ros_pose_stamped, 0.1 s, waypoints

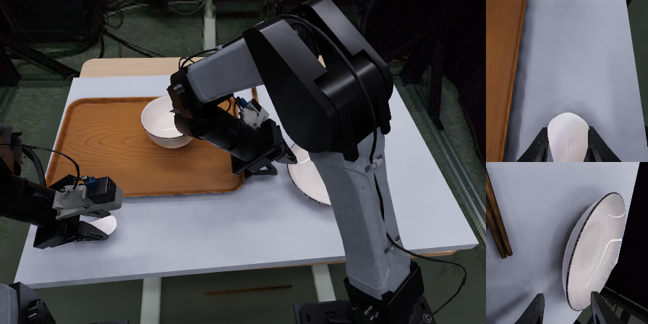R 286 -145 43, 0 -73 -68, -1 -68 73, 46. L 193 180 23, 4 -60 -80, -100 -2 -4, 38. Camera -84 -5 564, 59 -10 -80, -10 -99 5
right_pose: {position: {x: 0.2860, y: -0.1447, z: 0.0427}, orientation: {x: 0.916, y: -0.004, z: 0.001, w: 0.401}}
right_gripper: {position: 0.0460}
left_pose: {position: {x: 0.1931, y: 0.1803, z: 0.0232}, orientation: {x: 0.673, y: -0.668, z: 0.239, w: 0.209}}
left_gripper: {position: 0.0377}

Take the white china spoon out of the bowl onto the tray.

right_pose: {position: {x: 0.2854, y: -0.1536, z: 0.0352}, orientation: {x: 0.918, y: -0.003, z: 0.001, w: 0.396}}
right_gripper: {position: 0.0405}
left_pose: {position: {x: 0.1894, y: 0.1816, z: 0.0213}, orientation: {x: 0.677, y: -0.669, z: 0.229, w: 0.203}}
left_gripper: {position: 0.0273}
